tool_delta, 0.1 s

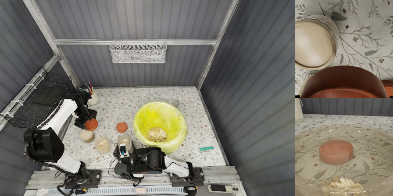R -149 835 305, -17 6 98, 99 -1 17, 93. L -377 730 405, 0 100 -1, 40 1 92, 84. Camera 883, 0 76 65, 100 0 0

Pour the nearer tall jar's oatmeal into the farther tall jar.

R500500500500500500477 L500500500500500500486
